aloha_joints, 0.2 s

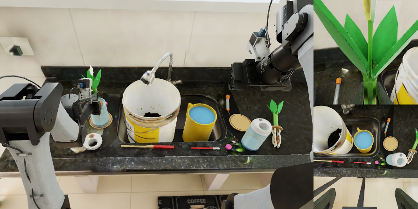R joints -13 78 99 -84 -7 -11, 276 -274 369, 47 2 -88, -1 -100 -2, 92. L joints 3 114 36 71 13 2, 472 213 162, 98 -18 -12, -18 -98 -2, 18. Camera -120 6 702, 70 -6 -71, -4 -100 4
[0.046, 1.994, 0.620, 1.246, 0.223, 0.042, 0.20, -0.225, 1.353, 1.728, -1.470, -0.117, -0.184, 1.00]

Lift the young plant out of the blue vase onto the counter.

[0.045, 1.996, 0.623, 1.245, 0.221, 0.041, 0.19, -0.225, 1.353, 1.728, -1.470, -0.117, -0.184, 1.00]
